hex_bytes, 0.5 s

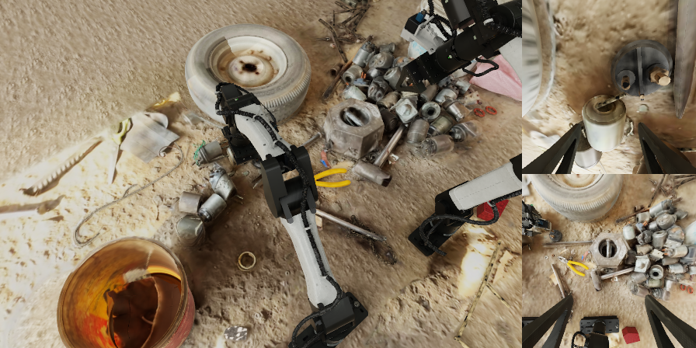R 361 564 620, -27 88 38, 80 -2 60, 94. L -64 844 605, -9 98 18, 41 20 -89, 75. Camera 895, 0 85 53, 100 0 0

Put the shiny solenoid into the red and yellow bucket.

8008008008008008000007FB7FE872800800800372
